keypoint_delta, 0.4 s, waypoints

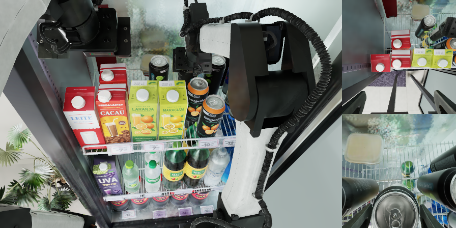R 90 504 589, -2 83 56, 100 1 2, 68. L -122 284 360, -4 87 50, 100 -1 9, 94. Camera 654, 5 79 62, 100 -6 0

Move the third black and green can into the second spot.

R500503500489503499514502498 L500500500
